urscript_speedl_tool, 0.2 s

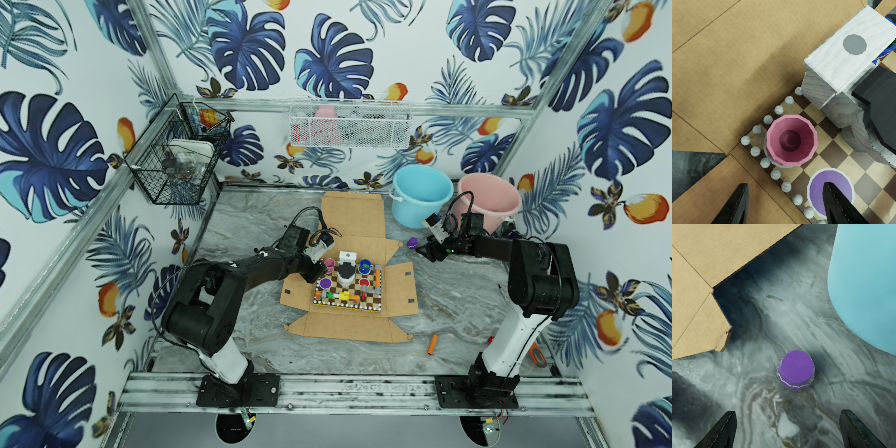R 339 794 582, -52 68 52, 72 3 69, 69. L -30 780 478, 46 79 40, 65 0 -76, 49. Camera 854, 2 76 64, 100 -3 0

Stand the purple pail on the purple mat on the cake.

speedl(in_tool([-0.002, -0.001, -0.001, 0.00, 0.00, 0.00]), a=5) # right
rq_move(66) # right
speedl(in_tool([0.002, 0.000, -0.002, 0.01, -0.01, -0.01]), a=5) # left
rq_move(121) # left
